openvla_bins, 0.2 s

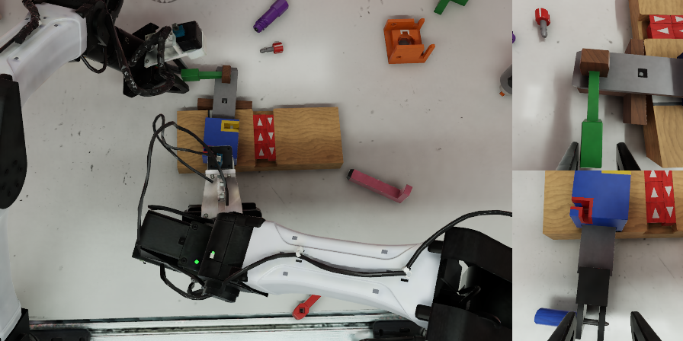R -48 65 801, -5 -22 97, 100 -3 5, 46. L -120 -147 896, 65 23 73, 4 94 -34, 29. Camera 854, 4 -31 -95

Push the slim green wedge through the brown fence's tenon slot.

128 128 128 128 128 128 127 125 125 116 119 118 120 195
